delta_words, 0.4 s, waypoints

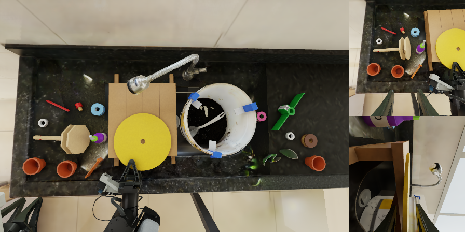R -111 617 -117, 3 6 100, 1 -100 6, 31. L -316 430 -173, 0 82 58, 100 0 0, 37. Camera 692, 6 99 8, 100 -6 0

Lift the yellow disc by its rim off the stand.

R left 5 down 1 near 1 tipnear 1 ccw 1 open 1 L right 0 tipaway 0 open 1
